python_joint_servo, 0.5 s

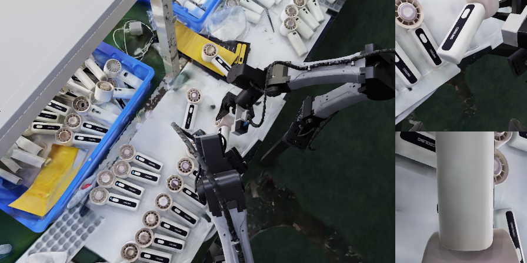R joints 23 73 42 -27 -29 -83, 247 -100 106, 24 62 -75, 85 23 47, 53. L joints -45 79 86 -77 16 -24, 168 54 245, 3 -43 -90, -42 -82 38, 69. Camera 151 219 1015, 16 -25 -95, -84 -54 0
right.servo_j([0.394, 1.275, 0.736, -0.476, -0.504, -1.440])
right.gripper.move(0.053)
left.servo_j([-0.788, 1.383, 1.506, -1.350, 0.284, -0.411])
left.gripper.move(0.069)

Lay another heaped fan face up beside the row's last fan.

right.servo_j([0.500, 1.274, 0.574, 0.209, -0.818, -1.558])
right.gripper.move(0.012)
left.servo_j([-0.789, 1.375, 1.516, -1.358, 0.283, -0.434])
left.gripper.move(0.070)
